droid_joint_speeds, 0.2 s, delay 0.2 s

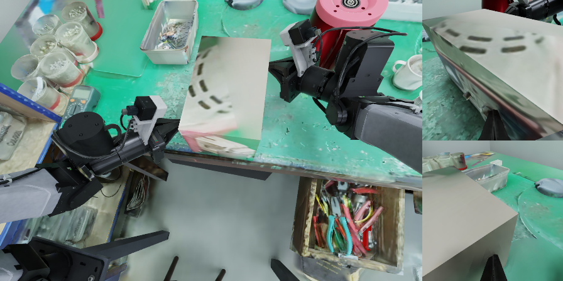R joints 12 127 81 19 -42 -18, 538 -86 113, 52 78 -33, 82 -56 -3, 0. L joints -24 96 28 48 19 5, 359 94 110, 69 -65 -32, -69 -72 0, 0. Camera 193 -56 517, 32 17 -93, 21 -97 -10

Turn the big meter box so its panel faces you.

[0.02, 0.30, 0.57, -0.45, -0.22, -0.18, 1.00, -0.42, -0.03, 0.03, 0.02, -0.86, -0.28, 1.00]
